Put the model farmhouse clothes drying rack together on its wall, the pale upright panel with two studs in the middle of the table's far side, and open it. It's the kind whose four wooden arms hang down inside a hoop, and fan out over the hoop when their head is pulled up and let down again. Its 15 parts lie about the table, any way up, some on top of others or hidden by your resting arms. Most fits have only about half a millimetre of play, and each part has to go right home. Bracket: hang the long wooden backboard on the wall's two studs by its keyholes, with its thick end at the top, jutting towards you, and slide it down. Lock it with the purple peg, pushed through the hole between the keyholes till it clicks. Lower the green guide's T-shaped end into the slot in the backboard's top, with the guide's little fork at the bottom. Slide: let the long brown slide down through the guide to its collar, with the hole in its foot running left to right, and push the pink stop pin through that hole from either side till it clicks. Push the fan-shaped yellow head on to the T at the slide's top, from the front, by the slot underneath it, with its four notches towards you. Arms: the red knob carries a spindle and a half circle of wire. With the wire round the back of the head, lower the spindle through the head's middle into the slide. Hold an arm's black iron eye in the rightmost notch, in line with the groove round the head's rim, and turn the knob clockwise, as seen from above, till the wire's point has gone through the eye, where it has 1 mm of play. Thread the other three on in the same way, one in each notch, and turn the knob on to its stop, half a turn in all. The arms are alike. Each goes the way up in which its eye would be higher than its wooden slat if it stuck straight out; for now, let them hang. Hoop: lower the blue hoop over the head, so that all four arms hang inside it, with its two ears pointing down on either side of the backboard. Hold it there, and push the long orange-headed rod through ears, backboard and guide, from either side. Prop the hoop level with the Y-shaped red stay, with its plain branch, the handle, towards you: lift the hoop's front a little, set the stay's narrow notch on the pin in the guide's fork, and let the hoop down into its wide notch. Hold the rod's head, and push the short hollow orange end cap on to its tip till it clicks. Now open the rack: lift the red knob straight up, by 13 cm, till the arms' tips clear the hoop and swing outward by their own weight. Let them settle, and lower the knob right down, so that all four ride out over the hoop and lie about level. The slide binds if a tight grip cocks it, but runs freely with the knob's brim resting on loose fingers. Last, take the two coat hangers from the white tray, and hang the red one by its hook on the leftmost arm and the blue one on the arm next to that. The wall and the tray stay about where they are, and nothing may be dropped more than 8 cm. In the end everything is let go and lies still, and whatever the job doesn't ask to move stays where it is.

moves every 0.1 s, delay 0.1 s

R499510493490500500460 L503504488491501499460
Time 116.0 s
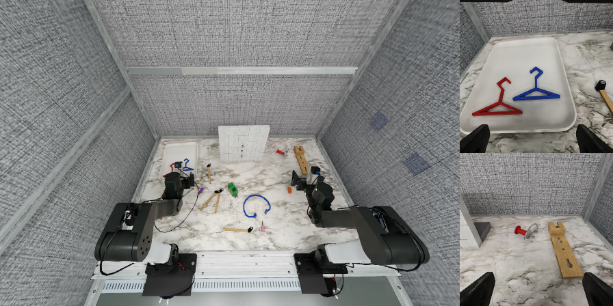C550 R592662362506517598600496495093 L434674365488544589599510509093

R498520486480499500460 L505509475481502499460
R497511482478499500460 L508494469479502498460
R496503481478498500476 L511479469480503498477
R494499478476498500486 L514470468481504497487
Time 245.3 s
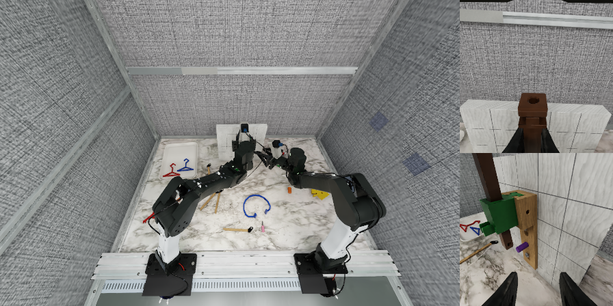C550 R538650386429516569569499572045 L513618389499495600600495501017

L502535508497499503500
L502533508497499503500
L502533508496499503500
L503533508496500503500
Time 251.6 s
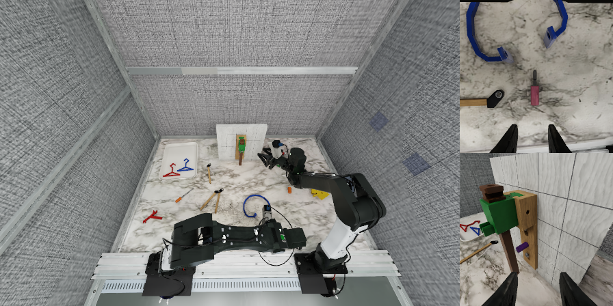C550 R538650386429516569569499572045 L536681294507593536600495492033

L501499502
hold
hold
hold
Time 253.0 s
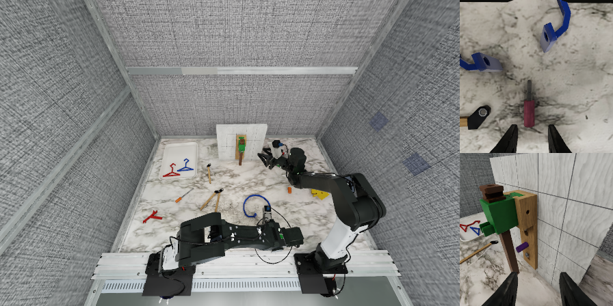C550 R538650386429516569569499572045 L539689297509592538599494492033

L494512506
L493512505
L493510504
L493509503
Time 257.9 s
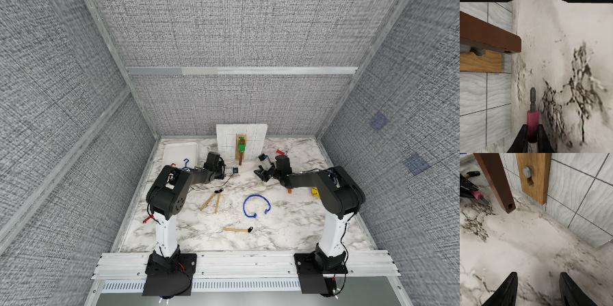C550 R537686381441556558570500572045 L493689384542569559501565424011

L515479513509504496490
L515478511508503496490
L517478510508503496490
L517479508508503496490
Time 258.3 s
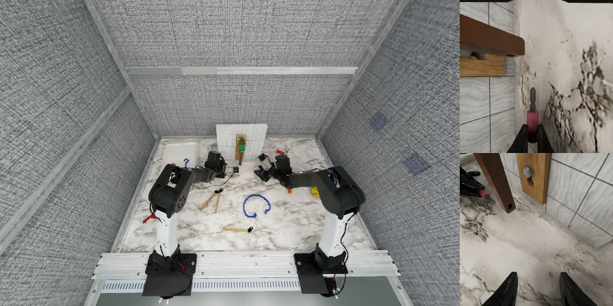C550 R537686381441556558570500572045 L494688386542568560499567425011

L516482507507503496490
L512482508507502496490
L510481509507501496490
L509480509507501496490
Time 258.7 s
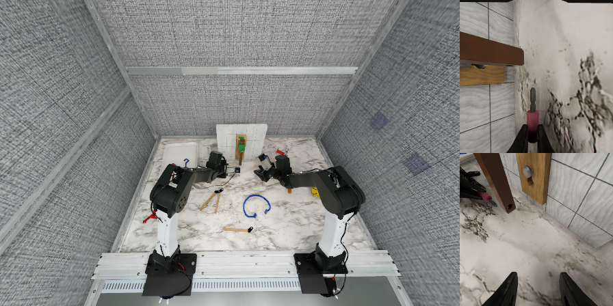C550 R537686381441556558570500572045 L496688386543568560498567426011

L509480509507501496490
L509480509507501496490
L508482508507501496490
L506485506505501497490
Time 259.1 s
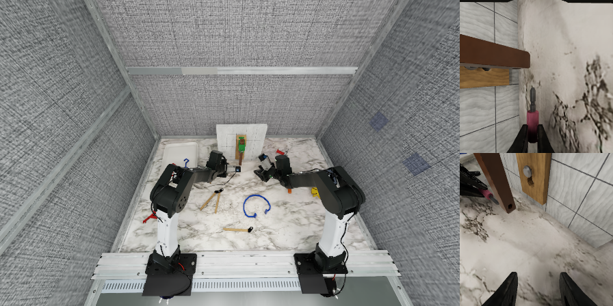C550 R537686381441556558570500572045 L497686388544565562499569428011

L504489503503501498490
L502492501
L502494500
L502495499
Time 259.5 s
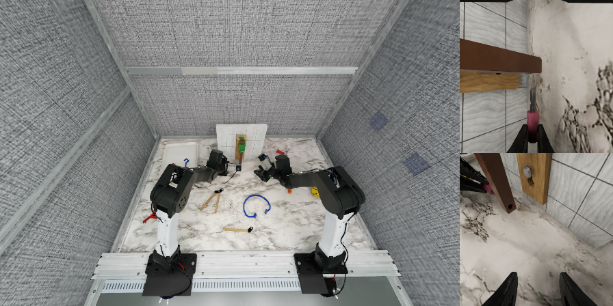C550 R537686381441556558570500572045 L498685389545563563499571429011

L501496499
L501496499
L500496500
L500496500
L500496500
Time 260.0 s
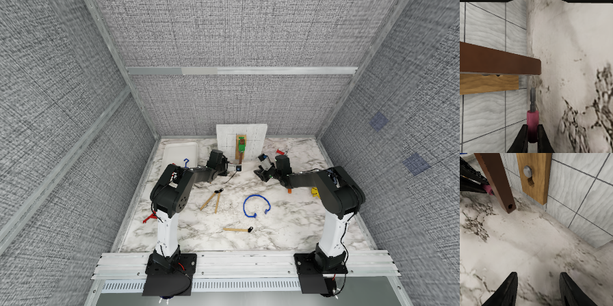C550 R537686381441556558570500572045 L498685388546563563499571429011

L500497500
L500498500
hold
hold
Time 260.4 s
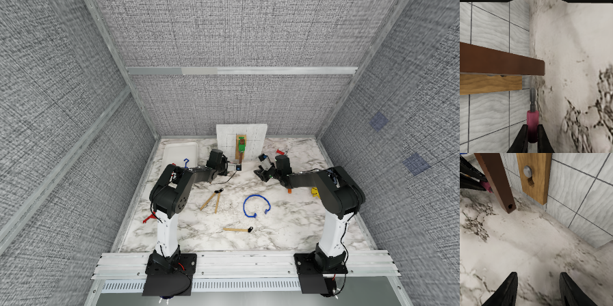C550 R537686381441556558570500572045 L499684388546562563499571430011

hold
L502501499500500499490
L505500499500501498490
L506500499
L506500499
L504500500
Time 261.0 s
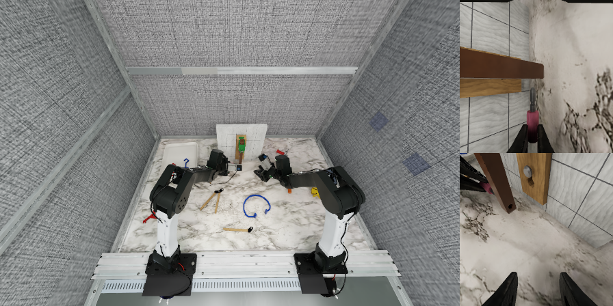C550 R537686381441556558570500572045 L500684388547562562499571430011

L503500501500500498490
L502500501
L501500502
L501500502
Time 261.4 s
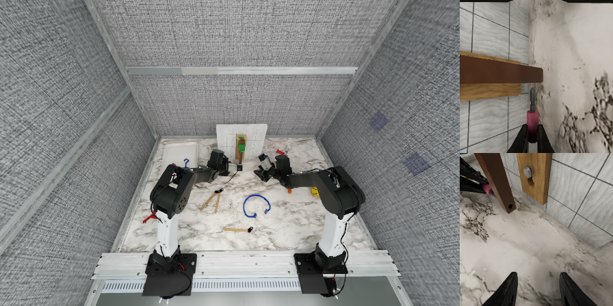C550 R537686381441556558570500572045 L500683388548562562500571429011

hold
hold
hold
L500502501
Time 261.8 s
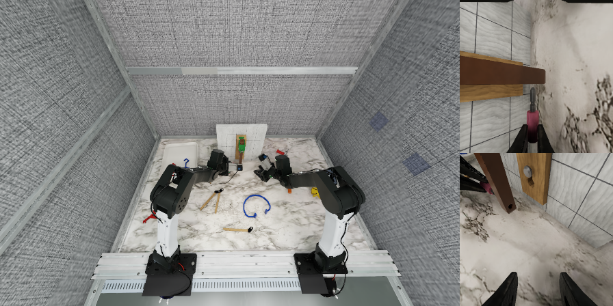C550 R537686381441556558570500572045 L501683388548561563501571430011

L500503500
L499504500
L499504499
L499504499
L499504499
L499504499
L500504499
L500505499
L501504499
L501505499
L501505499
L501505499
L501505499
L501505499
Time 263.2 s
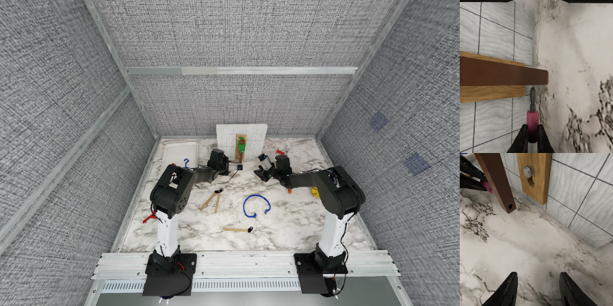C550 R537686381441556558570500572045 L501683388549561563501572430011

L501503499
hold
hold
hold
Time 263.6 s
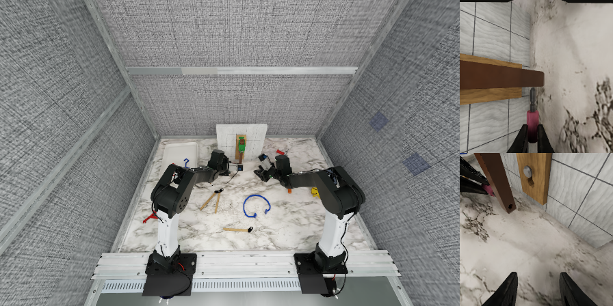C550 R537686381441556558570500572045 L501684388549561562501571430011

hold
hold
L500500501
hold
hold
L501500501
hold
hold
L501500500500501500490
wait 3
L501501499
L502501499
L503501499
L503500499
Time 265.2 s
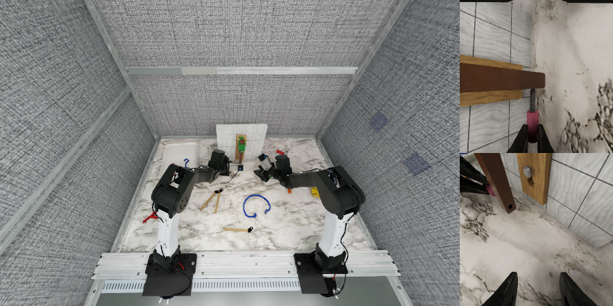C550 R537686381441556558570500572045 L502684388549561563501571430011

L503500499
L503500499
hold
hold
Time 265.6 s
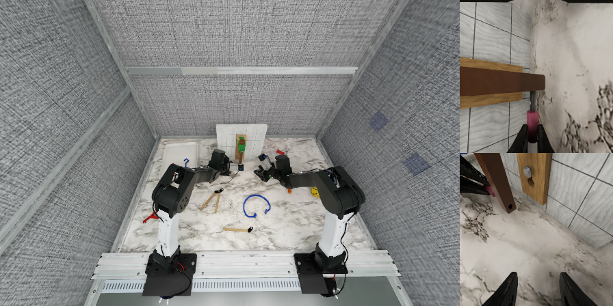C550 R537686381441556558570500572045 L502683388549561562500571430011

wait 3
L503500499
L505500499
L508500500
L510500500
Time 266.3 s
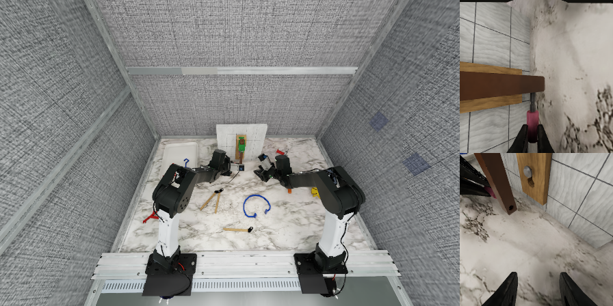C550 R537686381441556558570500572045 L504683388550561562500572430011

L510500501
L509500501
L510500501
L509500501
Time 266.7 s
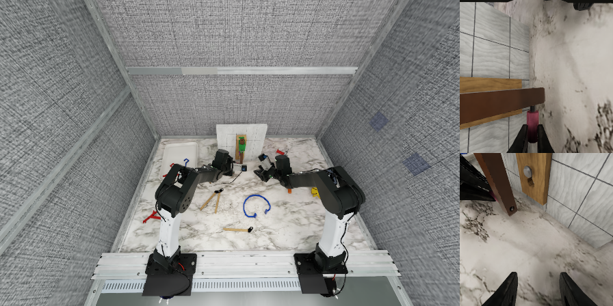C550 R537686381441556558570500572045 L508683388550561562499572430011

L506500501
L503500500
hold
hold
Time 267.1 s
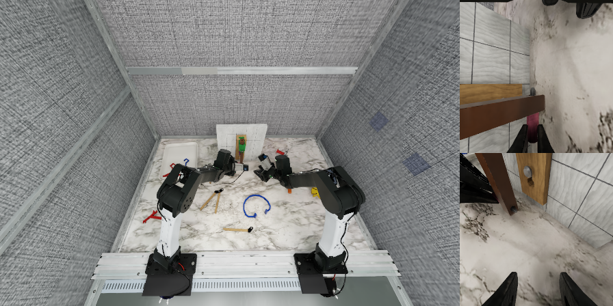C550 R537686381441556558570500572045 L509683388550561562499572430011

hold
hold
hold
hold
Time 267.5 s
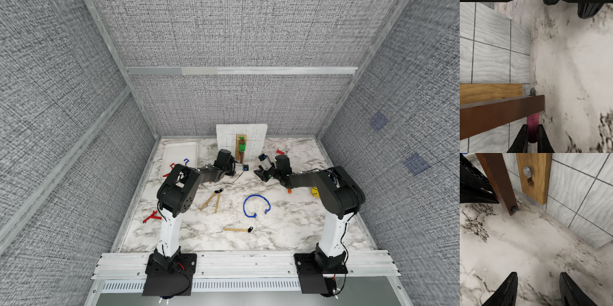C550 R537686381441556558570500572045 L509683388549561562500572430011

hold
hold
hold
L501500499499501500514
L501500499500501500514
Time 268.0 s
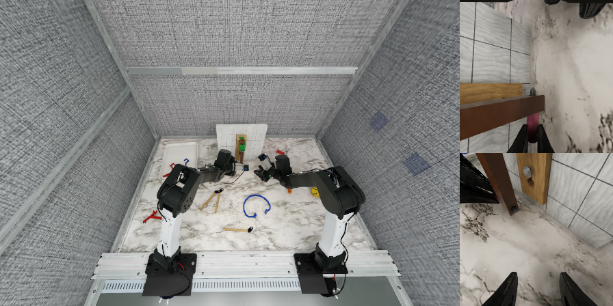C550 R537686381441556558570500572045 L509683388549561563500571430012

L501501499500501500511
L498501501
L495501502
L494501503
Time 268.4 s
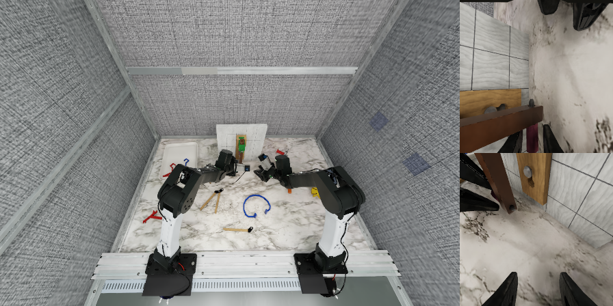C550 R537686381441556558570500572045 L511683388550561562499571430023

L495501502
L496501501
L496501501
L497501501
L497501501
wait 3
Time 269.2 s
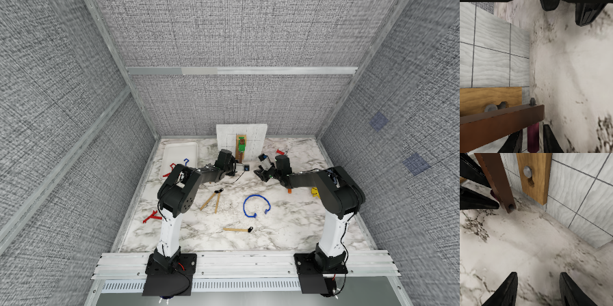C550 R537686381441556558570500572045 L510683388550561562499571430023

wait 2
R520498487495506495531 L496497495
R540496474490512491531 L492492490
R560487460486516487516 L488487485
R572479455486517486500 L486475484
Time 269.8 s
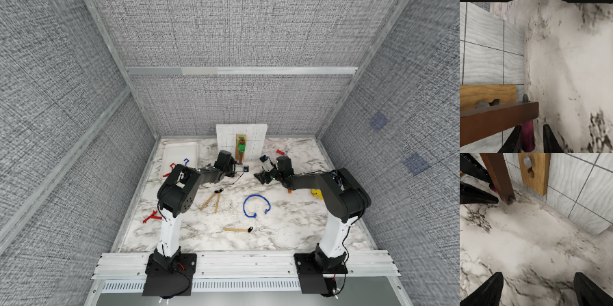C550 R542685376445561557572500569075 L509685387549562561499571429023

R578485453485514485500 L488474484
R579497448482510484500 L491476487
R580512445477506483500 L496481492
R580519443475503484500 L498485495
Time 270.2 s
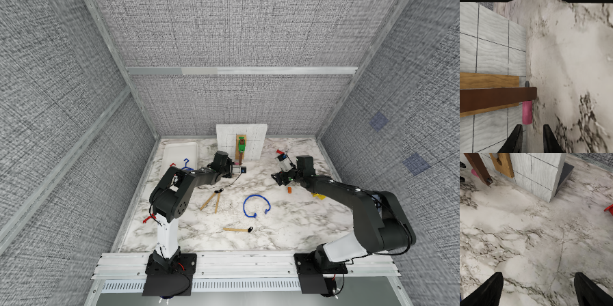C550 R565674367462570561582496557075 L505681383549562561499571429023

R579520443474500485500 L498487496
R576515446474498487500 L498487496
R573507450476496489500 L499487497
R572504451477496490500 L499486497
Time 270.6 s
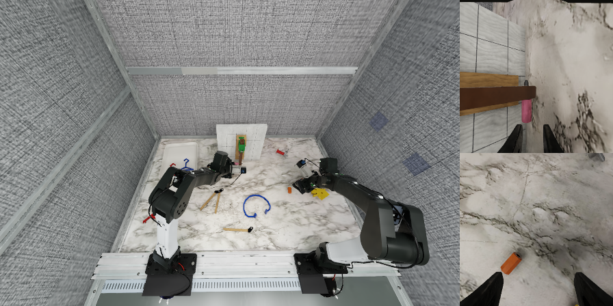C550 R593677354477585547586495551075 L505681382549562561499570429023

R568508452477497491500 L499486498
R564511452476498493500 L500490499
R548509461480498495500 L500497499
R535506469485498498500 L499503499
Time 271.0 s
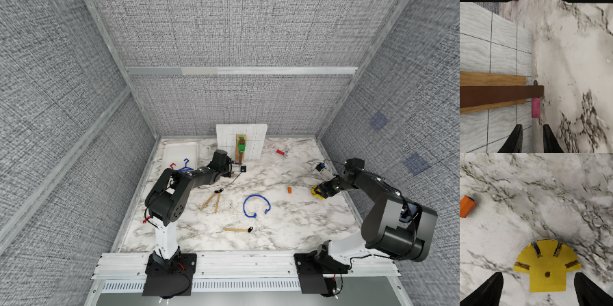C550 R620678344488594532587495549075 L505677382550560562500572431023

R515504477489498500500 L499504499
R503504482491498501500 L500503500
R498503485493498501500
R498503487494499502500
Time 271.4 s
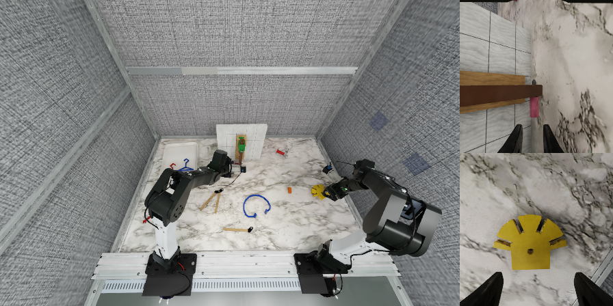C550 R624678342489595528586495550075 L505677382550561562499571430023

R498502488494499502500
R498503489494500502500
R498502490495500502500
R499502493496500501500
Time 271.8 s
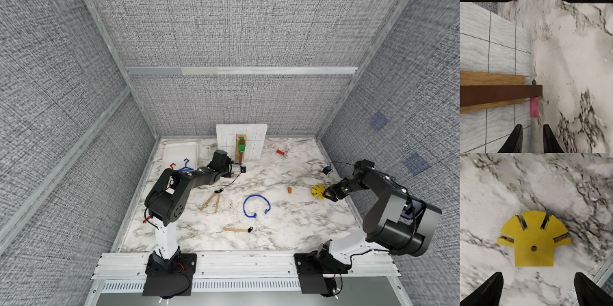C550 R624678340488596525586497551075 L505677382550561562499571430023

R500501496
hold
hold
hold
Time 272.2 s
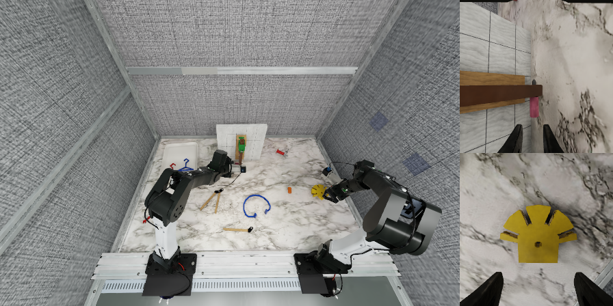C550 R623679339487597522586500551075 L505677382550561562499571430023

hold
R500508506502501499500
R501516510503501499500
R499524510
R495530505500501501500
R493525503
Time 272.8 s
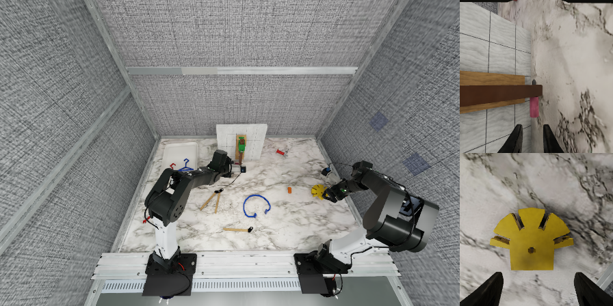C550 R624682340488597523586498551075 L505677382550561562499571430023

R494518503
R495512503
R495510503
R494511501
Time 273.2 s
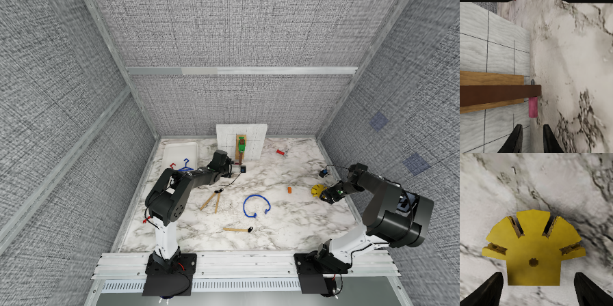C550 R624687341488597523586499551075 L505678382550561562499571430023

R494512500
R494511499
R494510499499500501500
R494508499
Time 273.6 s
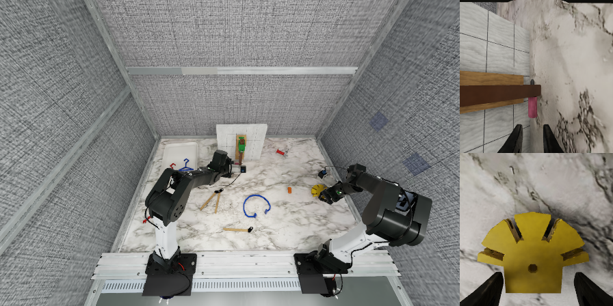C550 R623689341488597523586499551075 L505678382550561562499571430023

R494507498
R494506498
R495505498
R496504499
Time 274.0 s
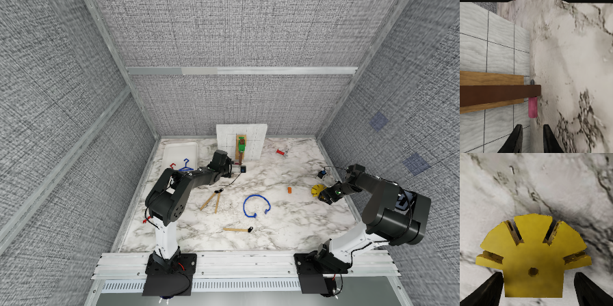C550 R623690341488597523586499551075 L505678382550561562499571430023

R497502499
R498502499
hold
hold
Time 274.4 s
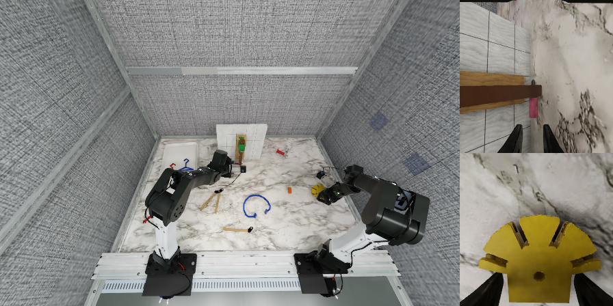C550 R622691341487597522586500551075 L505678382550561562499571430023

hold
R500499500500500500460
R500499500500500500460
R500499500500500500460
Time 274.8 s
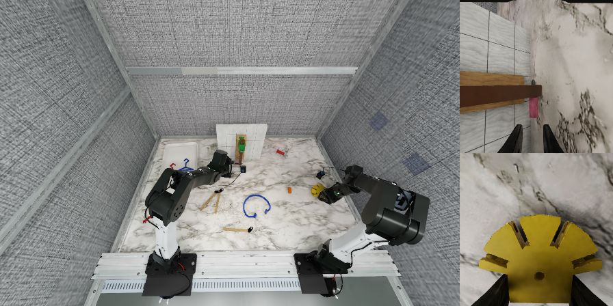C550 R622691341487597522586500551055 L505678382550561562499571430023

R500499501500500500460
R500499501500500500460
R501499501500500500460
hold
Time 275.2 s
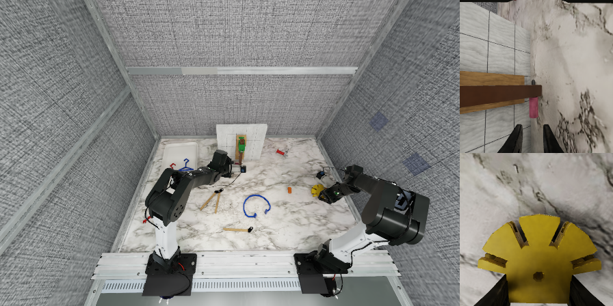C550 R622691341487597522586500551054 L505678382550561562499571430023

hold
hold
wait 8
R495487500501497501490 L501494484488492490522
R489476499502495502490 L503487468475483480522
